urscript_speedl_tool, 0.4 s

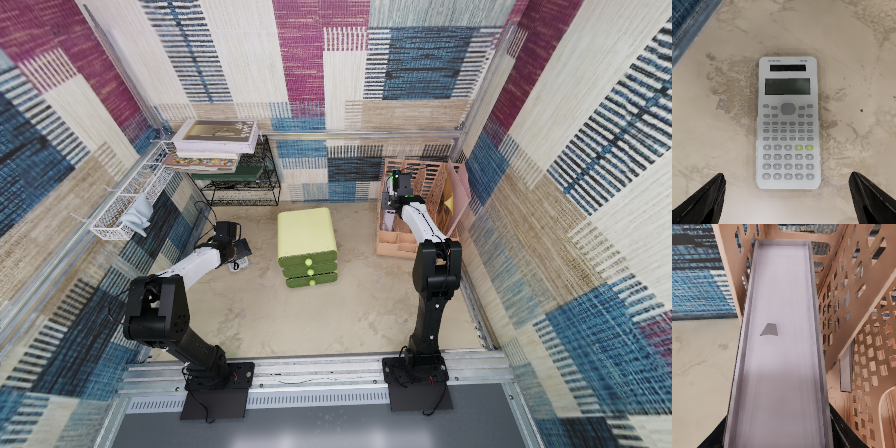R 224 702 703, 2 67 74, 100 0 -3, 46. L -411 804 511, -30 82 49, 86 1 51, 91. Camera 893, 0 77 64, 100 0 0

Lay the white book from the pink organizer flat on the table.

speedl(in_tool([0.012, 0.014, -0.049, -0.15, -0.11, 0.15]), a=5) # right
rq_move(255) # right
speedl(in_tool([0.001, 0.001, 0.000, 0.00, 0.01, 0.00]), a=5) # left
rq_move(0) # left
